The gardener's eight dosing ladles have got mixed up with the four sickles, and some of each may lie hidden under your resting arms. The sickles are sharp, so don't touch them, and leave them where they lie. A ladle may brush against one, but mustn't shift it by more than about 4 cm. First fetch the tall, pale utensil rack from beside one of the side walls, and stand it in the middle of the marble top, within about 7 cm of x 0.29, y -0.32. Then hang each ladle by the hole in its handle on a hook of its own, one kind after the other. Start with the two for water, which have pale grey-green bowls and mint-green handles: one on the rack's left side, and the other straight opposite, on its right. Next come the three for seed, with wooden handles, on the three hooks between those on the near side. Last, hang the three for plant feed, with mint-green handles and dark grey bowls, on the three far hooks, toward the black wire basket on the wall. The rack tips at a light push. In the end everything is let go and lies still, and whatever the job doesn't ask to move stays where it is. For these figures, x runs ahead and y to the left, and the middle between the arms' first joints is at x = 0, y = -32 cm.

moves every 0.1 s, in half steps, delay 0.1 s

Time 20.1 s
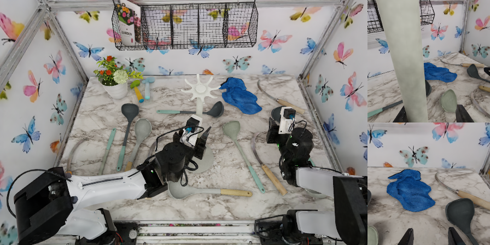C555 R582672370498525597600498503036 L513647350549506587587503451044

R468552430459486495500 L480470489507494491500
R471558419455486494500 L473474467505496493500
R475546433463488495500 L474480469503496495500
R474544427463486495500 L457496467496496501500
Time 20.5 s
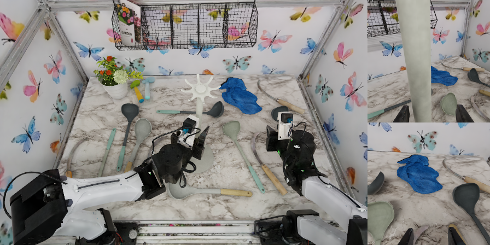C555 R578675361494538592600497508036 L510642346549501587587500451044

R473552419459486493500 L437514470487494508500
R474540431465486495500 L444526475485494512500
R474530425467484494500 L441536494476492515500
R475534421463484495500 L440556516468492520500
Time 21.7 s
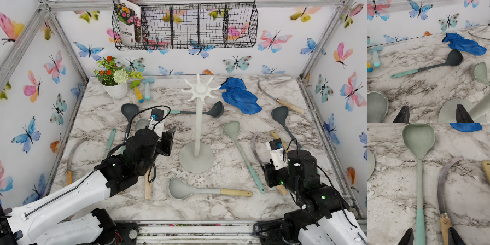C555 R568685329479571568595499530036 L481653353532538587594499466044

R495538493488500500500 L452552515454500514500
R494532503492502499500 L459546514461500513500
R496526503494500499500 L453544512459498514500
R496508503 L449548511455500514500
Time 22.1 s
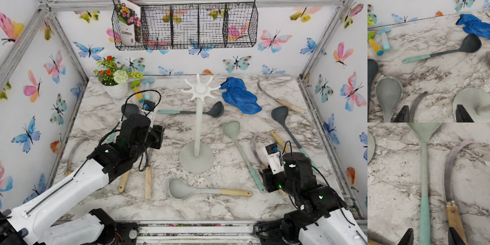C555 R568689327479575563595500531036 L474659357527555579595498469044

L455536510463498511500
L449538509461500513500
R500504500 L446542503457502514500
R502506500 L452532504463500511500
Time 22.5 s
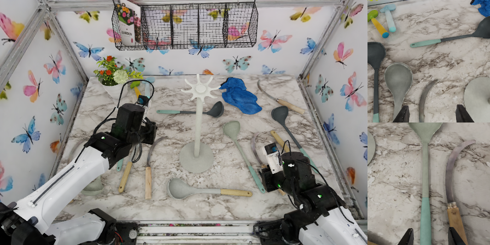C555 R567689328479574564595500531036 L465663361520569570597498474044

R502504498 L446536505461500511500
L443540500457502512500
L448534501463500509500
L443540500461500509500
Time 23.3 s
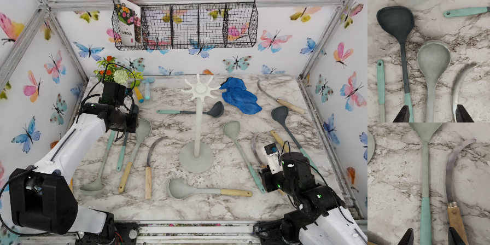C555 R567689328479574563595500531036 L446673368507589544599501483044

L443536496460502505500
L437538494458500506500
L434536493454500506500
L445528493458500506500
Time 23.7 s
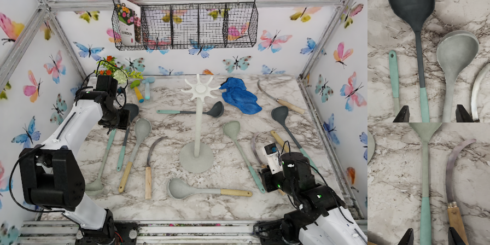C555 R567689328479574563595500531036 L435677371502596529599502487044

L438532490456500506500
L433536483452500506500
L437532482456500506500
L442540478458498506500
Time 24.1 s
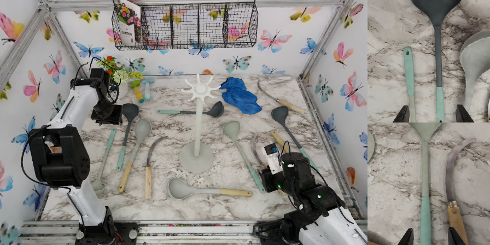C555 R567690328479575563595500531036 L425681376499599515599503489044

L455542468462500505500
L463538469466500503500
L466534472470500502500
L474524475476502501500
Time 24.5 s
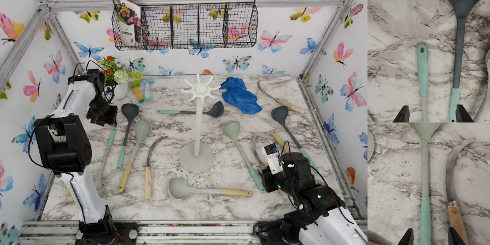C555 R567690328479575563595500531036 L419687376497600502599503491044

L482522474480502501500
L490522473482502500500
L490524473484502500500
L490530473482502500500
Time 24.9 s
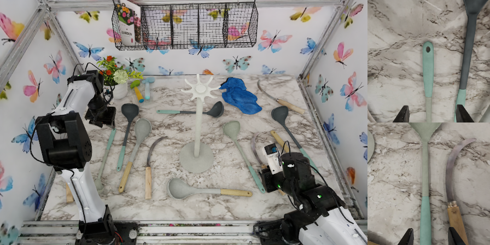C555 R567690328479575563595500531036 L418689375496600501599504490044

L490534473482500500500
L490538473482500500500
L490536473484500500500
L490528473486500500500
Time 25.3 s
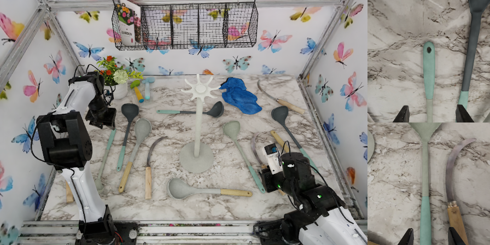C555 R567690328479575563595500531036 L417691375496600499599504490044

L491522475486500500500
L493518475486500500500
L493518477486500500500
L495516476486500500500
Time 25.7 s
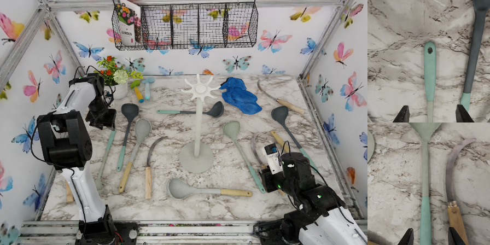C555 R567690328479575563595500531036 L417692375496600499599504490044

L495516476486502498500
L497510478488502498500
L500504484492502499500
L503500490
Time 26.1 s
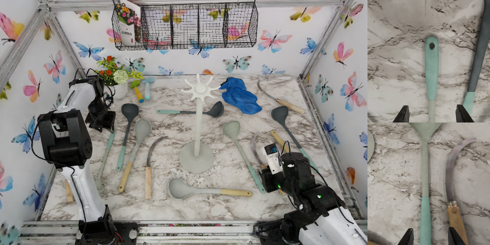C555 R567690328479575563595500531036 L416694373496600494599503489044

L503498495
hold
hold
hold
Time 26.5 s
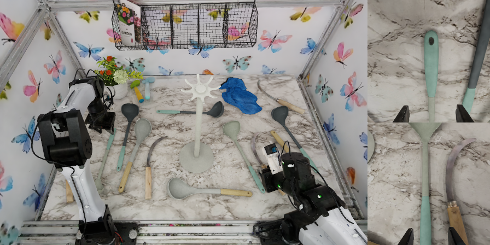C555 R567690328479575563595500531036 L416694372496600492599503489044

hold
L502510500498498500500
L502520498494498499500
L501538492490496499500
L501552490486496498500
L501542492488496498500
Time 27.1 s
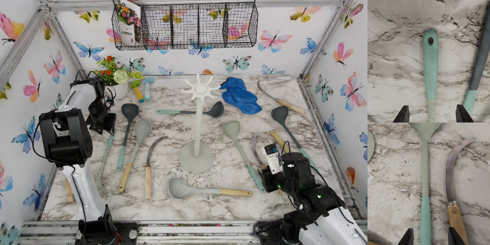C555 R567690328479575563595500531036 L416699370497599487599502489044

L501538496490496499500
L500530498492496499500
L500528498494496499500
L500526498494496499500
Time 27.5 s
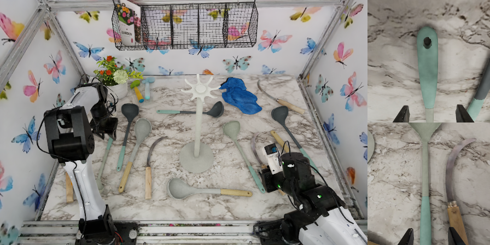C555 R567690328479575563595500531036 L416703369498598482599500489044

L500524500496496501500
L500522500496496501500
L500524500496496501500
L498520500
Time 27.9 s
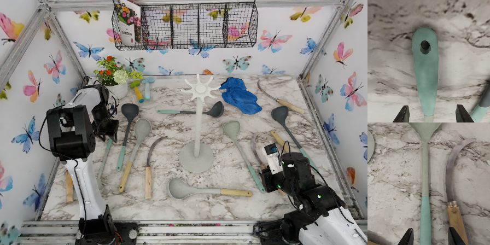C555 R567690328479575563595500531036 L416706368498598479599500489044

L498518502498496500500
L498516502498496500500
L499514504498496500486
L499510504500496500486
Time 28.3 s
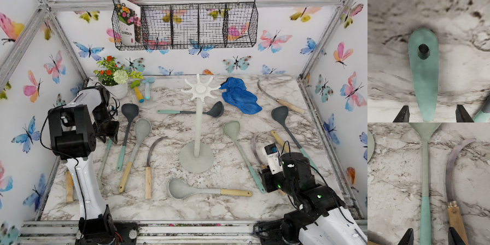C555 R567690328479575563595500531036 L417708367498597476599499489035

L499506506500496500492
L499502506
L499502506
L499502506
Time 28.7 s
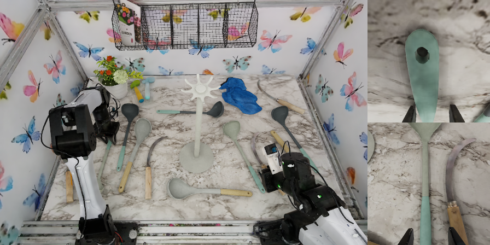C555 R567690328479575563595500531036 L417709367498597476599499489031

L499500508502496502469
L499500508502496500469
L499500506502498500482
L499500504502498500482
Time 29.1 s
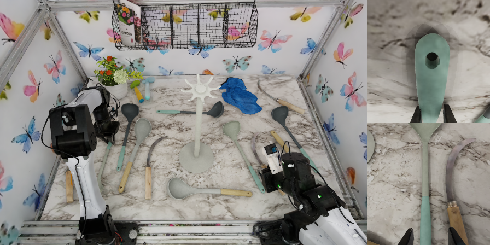C555 R567690328479575563595500531036 L416709368498597476600500491019

L499500504502500500482
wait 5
L501478504
L503456506504502499490
L516424502507508493490
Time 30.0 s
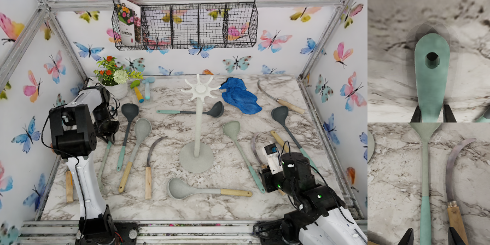C555 R567690328479575563595500531036 L416707371498598479600501491019

L529396488507514489490
L553376475511524480490
L571360472519532475490
L585364468524540470490
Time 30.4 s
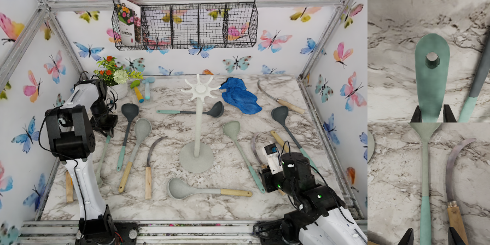C555 R567690328479575563595500531036 L420692372503599489599495484019

L594378465522544467490
L595392459520546467490
L593398453519546465490
L592396451522546467490
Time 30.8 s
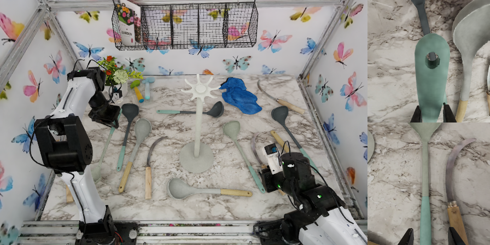C555 R567690328479575563595500531036 L430678371513599500593487466019

L594390449523546465490
L594390449524548467490
L594392449523548465490
L591390453528546466490
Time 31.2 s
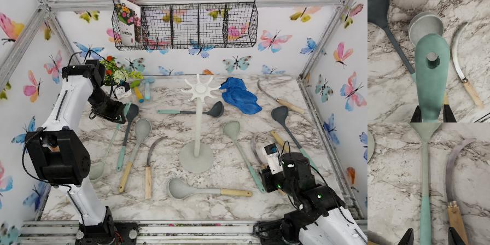C555 R567690328479575563595500531036 L443663367530595509581480445019

L590390451530546466490
L590388449532546465490
L592390449534548465490
L592394447533546463490
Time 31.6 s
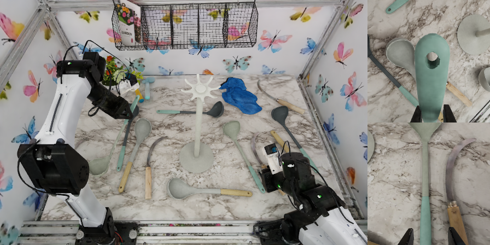C555 R567690328479575563595500531036 L454649363544588516566480428019

L591396445533546463490
L589396444535546463490
L588394446538546465490
L585392444537546463490
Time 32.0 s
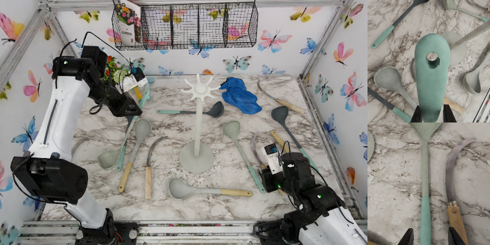C555 R567690328479575563595500531036 L465638358559579518548483414019

L581392443537546463490
L579392443537548463490
L577392441537548463490
L575408445534542467490
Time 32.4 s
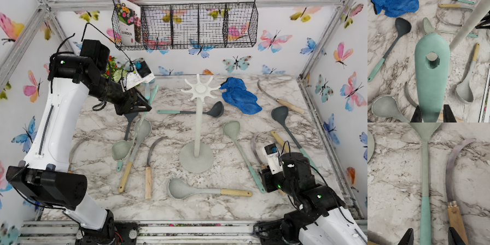C555 R567690328479575563595500531036 L475626354572567517530491405019

L568428448528536470490
L559444456523530475490
L546452464521524479490
L538468471516518484490
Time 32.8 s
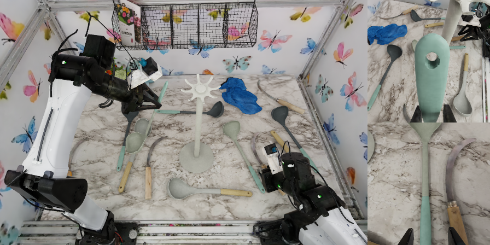C555 R567690328479575563595500531036 L482621351579560513520496402019

L535478473514516486490
L533482475512512486490
L529480476510510486490
L529478476510510486490
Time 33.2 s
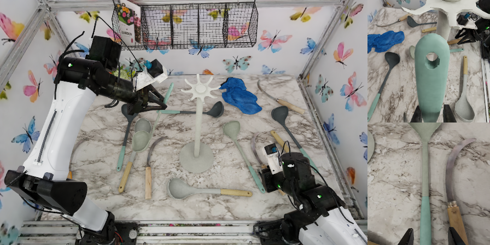C555 R567690328479575563595500531036 L486622350580559512516499401019

L529478478511510488490
L525478476509508489490
L517478477509508489490
L511476478509506491490
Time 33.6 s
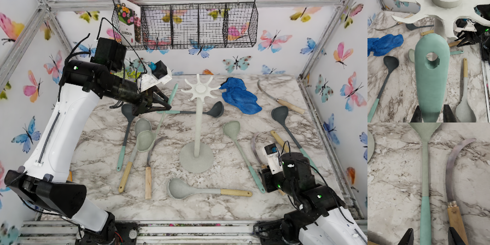C555 R567690328479575563595500531036 L488622350581557512515499401019

L509476477509506491490
L509476477507506491490
L509476477507506491490
L509478479505506493490
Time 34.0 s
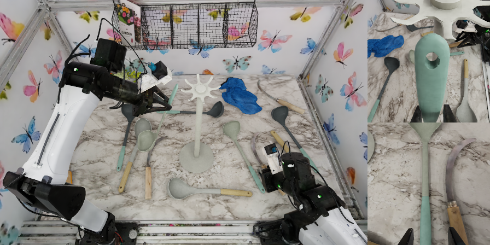C555 R567690328479575563595500531036 L489620349582556513514502401019

L506486485503506494490
L505496493
hold
hold
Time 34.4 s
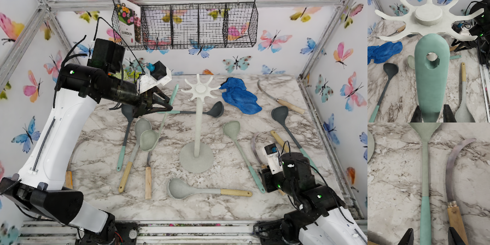C555 R567690328479575563595500531036 L489619347584553511512502401019

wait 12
L501508504498500502490
L503514508496500503490
L507516505494502503490
L510516503494502503490
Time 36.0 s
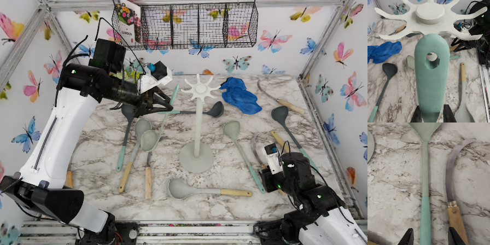C555 R567690328479575563595500531036 L490620348584554510512500401019

L508510501
L504504497
hold
hold
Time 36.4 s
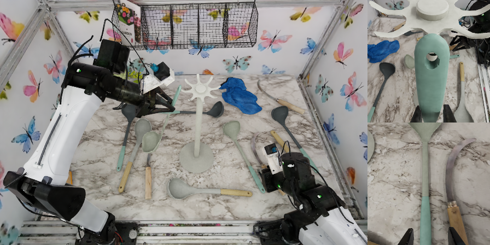C555 R567690328479575563595500531036 L491621348583554509511499401019

L502502500
L504504499498502502490
L506506499
L506506499
L506504499
L504502499500502502490
L506504499
